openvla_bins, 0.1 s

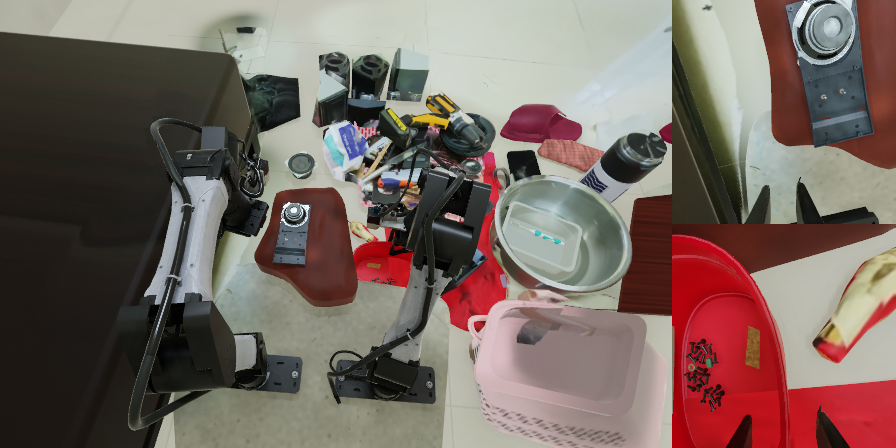R 143 54 952, -42 53 73, 11 -77 62, 36. L -173 7 758, 8 33 94, 95 27 -18, 14. Camera 917, 0 -48 -88

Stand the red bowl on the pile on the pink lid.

128 128 128 128 128 128 99 128 128 127 128 127 128 37
